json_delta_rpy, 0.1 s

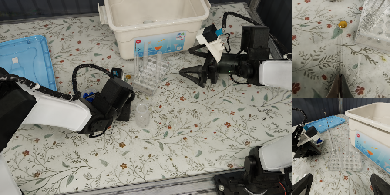R 332 -186 147, 46 83 -30, 86 -50 -7, 90. L 304 30 14, 66 -22 -72, -31 -95 0, 1. Camera -141 8 711, 54 -8 -84, -14 -99 0

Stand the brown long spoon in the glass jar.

{"left": {"position": {"x": -0.8, "y": 0.5, "z": 10.1}, "rotation": {"roll": -0.2, "pitch": 0.0, "yaw": 0.1}, "grip": 0.00}}
